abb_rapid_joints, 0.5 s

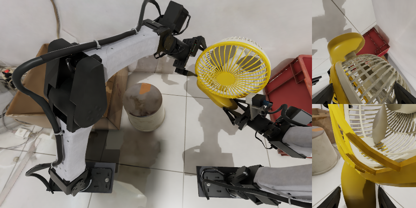R joints -40 98 19 23 -69 -55, 283 -289 210, 75 59 -29, 62 -78 1, 55. L joints -34 130 110 -30 42 -101, 408 -151 309, 3 -82 -58, 78 -34 53, 89. Camera 49 -1 724, 41 2 -91, 3 -100 -1
T_ROB_R: MoveAbsJ [-39.8,98.4,18.6,23.5,-68.9,-54.8], vmax, fine, tool0;
T_ROB_R: g_MoveTo 55.4;
T_ROB_L: MoveAbsJ [-34.1,129.8,109.6,-30.3,41.6,-101.3], vmax, fine, tool0;
T_ROB_L: g_MoveTo 88.6;

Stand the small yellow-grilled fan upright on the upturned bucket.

T_ROB_R: MoveAbsJ [-26.5,81.7,15.3,18.9,-68.6,-43.3], vmax, fine, tool0;
T_ROB_R: g_MoveTo 15.7;
T_ROB_L: MoveAbsJ [-29.5,113.8,91.5,-29.2,38.2,-104.1], vmax, fine, tool0;
T_ROB_L: g_MoveTo 88.9;
